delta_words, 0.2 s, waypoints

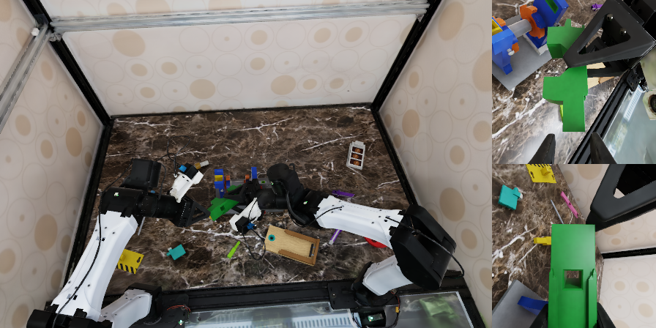R -45 746 356, -91 40 15, -30 -85 44, 32. L -119 717 311, 71 68 18, 63 -51 -58, 32. Camera 927, 0 84 54, 100 0 0

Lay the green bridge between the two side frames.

R right 0 close 32 L up 1 near 2 tipright 1 open 1
